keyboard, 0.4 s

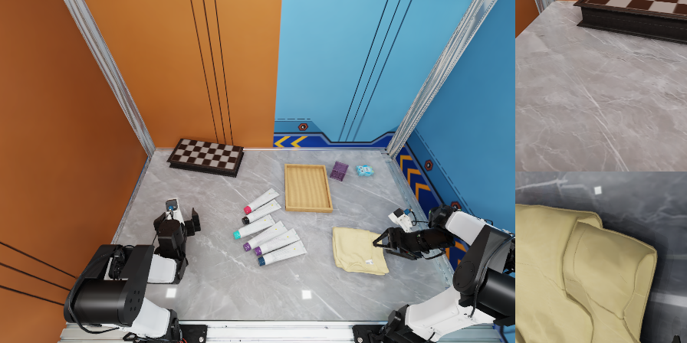R 414 755 302, -52 83 18, 83 55 -14, 67. L -287 726 415, -23 32 92, 97 8 22, 96. Camera 797, -1 77 64, 100 1 0

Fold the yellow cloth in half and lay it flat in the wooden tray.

R> f11 x1
